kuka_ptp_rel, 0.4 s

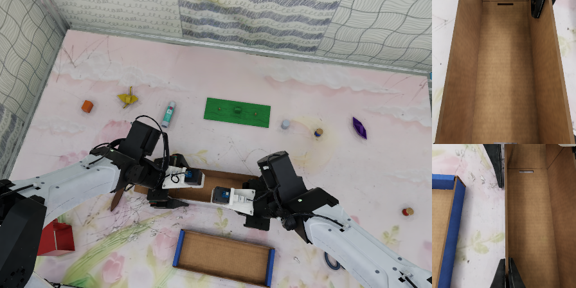R joints 33 104 58 -21 -29 -52, 273 -21 40, 0 59 -81, 100 2 1, 3. L joints -16 107 54 -21 35 67, 307 106 14, 2 -64 -77, -100 -3 -1, 82. Camera 150 12 767, 35 4 -94, 15 -99 1

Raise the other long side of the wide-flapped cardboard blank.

R: PTP_REL {A1 0.08, A2 -0.01, A3 0.05, A4 0.23, A5 0.43, A6 0.17}
R: GRIP(42.0)
L: PTP_REL {A1 0.13, A2 0.00, A3 -0.06, A4 0.13, A5 0.51, A6 -0.10}
L: GRIP(76.7)
